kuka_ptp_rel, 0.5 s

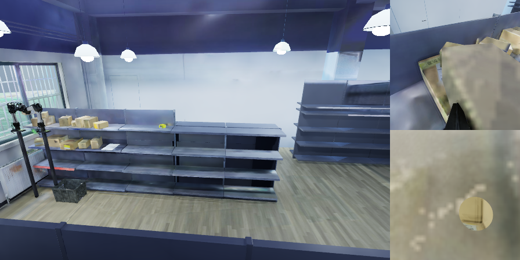R joints 79 84 64 -2 56 -62, 215 133 307, 91 35 -21, 25 -7 97, 24. L joints 46 68 68 -76 72 71, 251 260 320, 73 -61 -29, -62 -78 7, 0. Camera -2938 -3084 1066, 95 10 -30, 10 -99 0

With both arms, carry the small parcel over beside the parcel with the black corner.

R: PTP_REL {A1 2.29, A2 -10.00, A3 -6.29, A4 -6.82, A5 5.11, A6 3.72}
L: PTP_REL {A1 -12.92, A2 -12.89, A3 -8.41, A4 19.29, A5 -2.72, A6 -23.75}
L: GRIP(0.5)
